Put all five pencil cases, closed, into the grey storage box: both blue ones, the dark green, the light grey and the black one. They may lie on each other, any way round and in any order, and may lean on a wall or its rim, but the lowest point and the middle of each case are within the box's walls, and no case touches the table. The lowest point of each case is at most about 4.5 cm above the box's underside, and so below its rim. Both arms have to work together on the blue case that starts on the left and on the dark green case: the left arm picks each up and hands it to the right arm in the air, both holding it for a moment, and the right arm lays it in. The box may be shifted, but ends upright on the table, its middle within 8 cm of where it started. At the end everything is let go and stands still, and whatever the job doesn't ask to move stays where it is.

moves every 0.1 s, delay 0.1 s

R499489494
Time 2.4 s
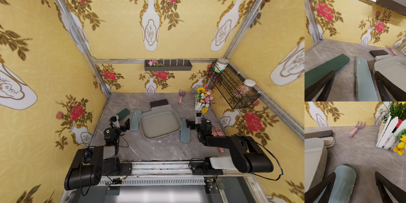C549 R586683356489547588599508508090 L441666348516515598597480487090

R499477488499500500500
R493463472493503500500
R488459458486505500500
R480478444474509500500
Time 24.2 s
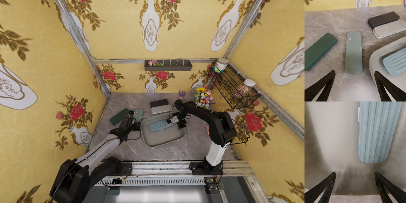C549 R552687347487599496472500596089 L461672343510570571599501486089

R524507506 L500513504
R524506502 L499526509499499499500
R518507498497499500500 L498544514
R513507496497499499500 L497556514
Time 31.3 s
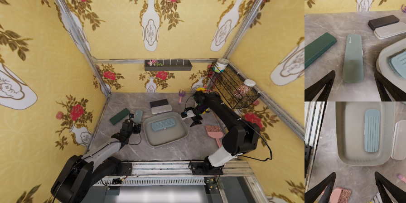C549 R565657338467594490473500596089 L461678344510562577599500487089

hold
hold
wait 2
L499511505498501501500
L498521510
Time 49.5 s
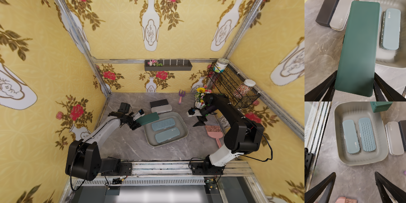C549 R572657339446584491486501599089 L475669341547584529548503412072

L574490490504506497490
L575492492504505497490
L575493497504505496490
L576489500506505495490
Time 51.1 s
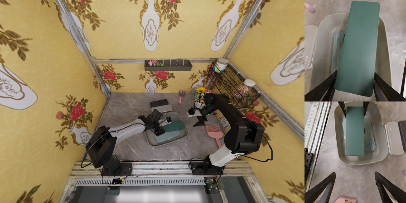C549 R572657339446584492486501599089 L520673331553582520529505404072

L500496501
L500496500
L500496500
L500496500
L500497500
hold
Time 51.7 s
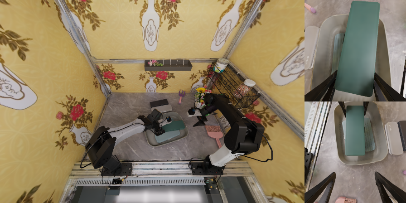C549 R572657339446584492486501599089 L520672331554582521529506404072

hold
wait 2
R489507498499500501500
R478513497
R463525494498501503500
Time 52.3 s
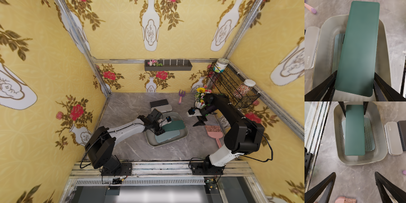C549 R571657339447584492486500599089 L520672331554582521529506404072

R452532492498501504500
R458530495499503504500
R468524501501504504500
R479517505502504504500
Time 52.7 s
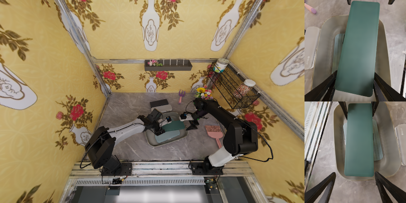C549 R560667335447584488483504599089 L520671331554581521529506404072

R483514504502503503500
R487508502501502503500
R490505500500502503500
R493502499500501503500
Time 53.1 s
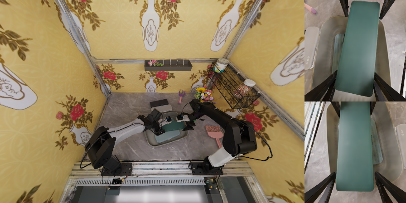C549 R556671337446584491486501599089 L520671331554581521529505404072

R494502497499501503500
R495502495498500503500
R495501494498500503500
R495501495498500502460
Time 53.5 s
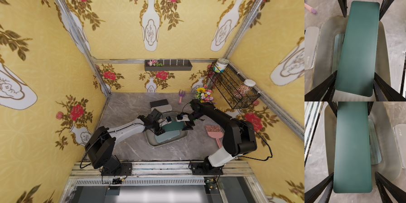C549 R555672338445583492487501599089 L520671331554581521529505404072

R496500497499500501460
R498499499500500501460
R498499499500500501460
R498499499500500501460
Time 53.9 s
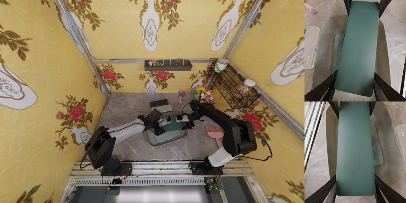C549 R555672337444583491487502599069 L520672331554582521529505404072

R498498500500500501460
R498498500
R499498500
R499499500
R499498500
R499498500
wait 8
L500500500500500500518
L500500500500500500518
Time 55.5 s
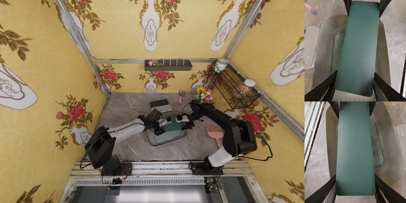C549 R555672337444583491487502599069 L520672331554582521529505404072

L500500500500500500517
R503501501
R505503501501500496490 L498502500
R505503502501500496490 L498502500
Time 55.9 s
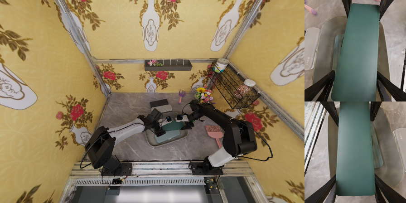C549 R553671336441580490487502599069 L520671331555581521529505404089

R505503502501500496490 L498502500
R505503502501500497490 L498502500
R504503502 L492490498
R503502501 L485478496
R502501501 L476462494
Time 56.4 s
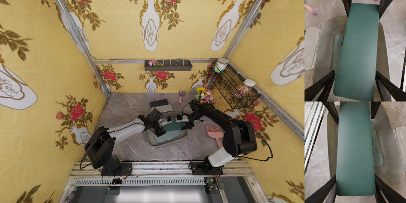C549 R554672336443582491487502599069 L520670331555581521529505404089

L470451493
R500501500500507499490 L467452491
R500502499500514499490 L466459488497501504500
R499504497500527498490 L470484506495501504500
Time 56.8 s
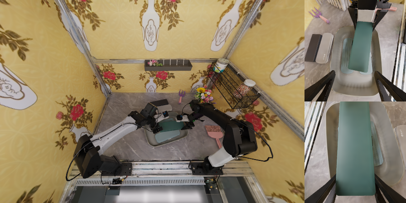C549 R554671337444583493489502599069 L513652331557578526531509405089

R498508494500536498490 L474505525494501503500
R497509497500544498490 L478525549494502502500
R497509503500548498490 L484536562494503500500
R498509508501552499490 L490538569496504498500
